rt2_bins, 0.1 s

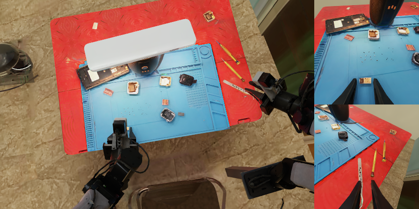R 288 -316 36, 70 46 -56, 61 -78 13, 22. L 261 110 14, 78 -22 -59, -27 -96 0, 36. Camera 140 37 817, 22 -6 -97, -27 -96 0

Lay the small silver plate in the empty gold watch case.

0 128 128 128 128 128 127 193 128 128 128 128 128 128 153
